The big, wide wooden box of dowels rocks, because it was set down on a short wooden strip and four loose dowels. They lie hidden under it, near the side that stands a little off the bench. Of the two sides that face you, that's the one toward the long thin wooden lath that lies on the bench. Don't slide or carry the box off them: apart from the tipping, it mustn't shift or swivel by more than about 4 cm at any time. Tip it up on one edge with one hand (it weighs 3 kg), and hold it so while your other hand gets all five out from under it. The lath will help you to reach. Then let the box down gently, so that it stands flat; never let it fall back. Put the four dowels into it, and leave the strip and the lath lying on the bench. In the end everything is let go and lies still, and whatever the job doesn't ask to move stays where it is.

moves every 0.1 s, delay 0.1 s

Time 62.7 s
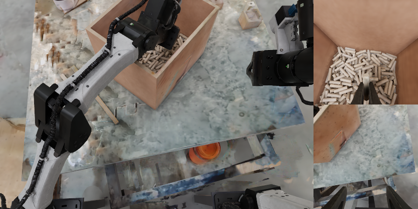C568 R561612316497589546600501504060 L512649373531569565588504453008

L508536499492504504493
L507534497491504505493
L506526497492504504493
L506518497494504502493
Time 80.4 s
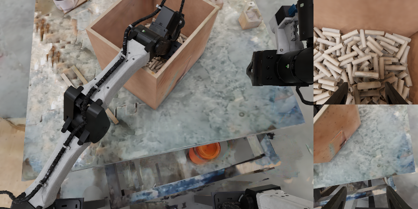C568 R561612316497589546600501504060 L514670373527581552586505449055

L502457500508500494500
L504444503513501491500
L506436507517500489500
L507432509519500488500
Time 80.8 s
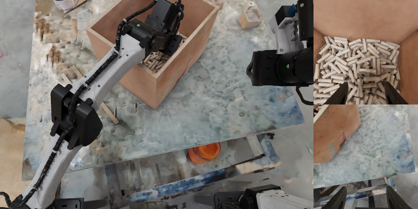C568 R561612316497589546600501504060 L513656372531576558586504449055

L508431510520500487500
L504433505517500489500
L500434499515500492500
L490438489510500495500
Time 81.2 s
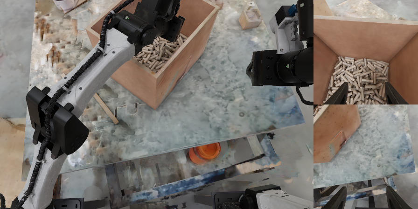C568 R561612316497589546600501504060 L514633373539560570586502450055

L481440481506500498500
L460456476
L442475474
L426496477497501504500
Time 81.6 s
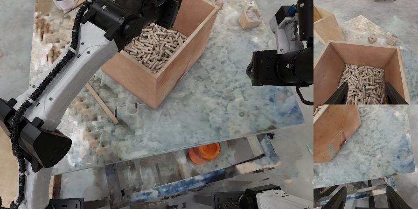C568 R561612316497589546600501504060 L508612366542552574587502450055

L422500486
L425503488500503501500
L432503485501505500500
L437500483501507500500
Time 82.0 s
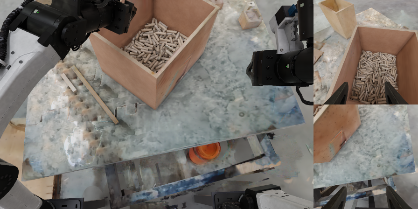C568 R561612316497589546600501504060 L479609359537556574589502454055

L439498483502507500500
L445499485502508500505
L451504484500508500505
L464509487498509500513
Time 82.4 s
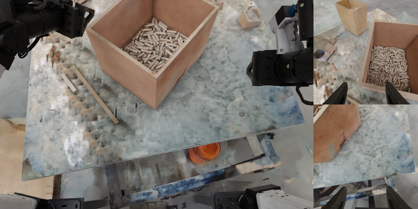C568 R561612316497589546600501504060 L454605353536553577590503456058

L473514487496509500511
L485517489495508500506
L491518491495507500500
L499517493495507500500
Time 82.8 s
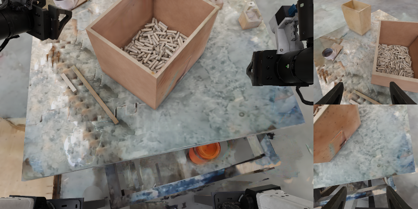C568 R561612316497589546600501504060 L443603351538552577589504454070

L501517495496506500500
L503516497496505500500
L502516497496504500500
L502515498496504500500
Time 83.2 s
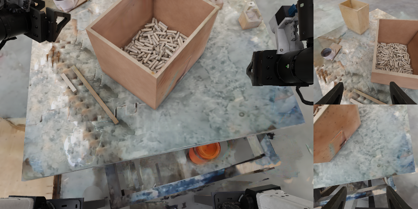C568 R561612316497589546600501504060 L443603350539552575587504452070

L502515498496503500500
L501513499496503500500
L501511500497502500500
L500507501
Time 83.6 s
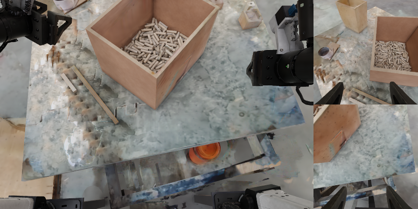C568 R561612316497589546600501504060 L443605349541554573586503449070

L500506502
L500505502
L500505502
L500505502
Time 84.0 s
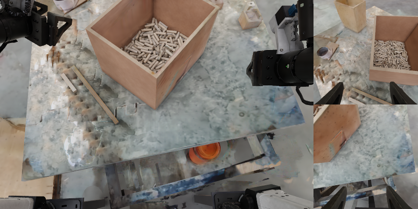C568 R561612316497589546600501504060 L443606349542554573586503448070

L500505502
L500504503
L500504503
L500503502
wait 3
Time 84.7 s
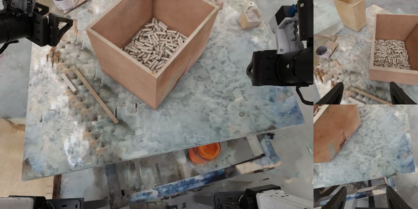C568 R561612316497589546600501504060 L443607349542555572586502448070

hold
hold
hold
hold
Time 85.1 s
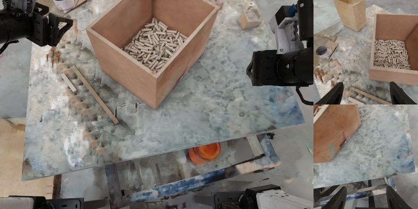C568 R561612316497589546600501504060 L443607349542555572586502448070

hold
hold
hold
hold
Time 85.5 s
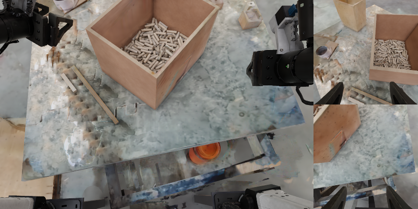C568 R561612316497589546600501504060 L443607349542555572586502448070

hold
hold
hold
hold
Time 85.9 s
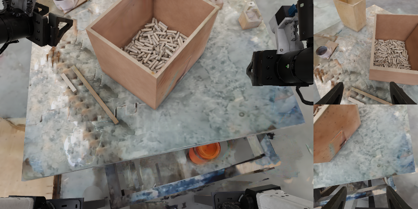C568 R561612316497589546600501504060 L443607349542555572586502448070

done
